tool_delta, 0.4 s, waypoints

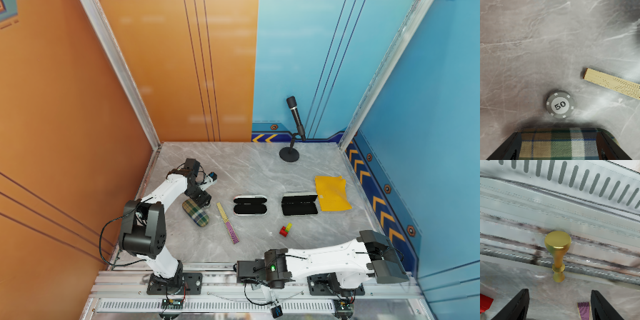R 75 805 152, -6 98 17, -96 -1 -28, 57. L -176 805 461, 19 97 19, 71 0 -71, 68. Camera 880, 0 76 65, 100 0 0

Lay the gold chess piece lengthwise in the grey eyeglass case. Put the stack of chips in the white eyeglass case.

R506498559500500501501 L490499559500500500499
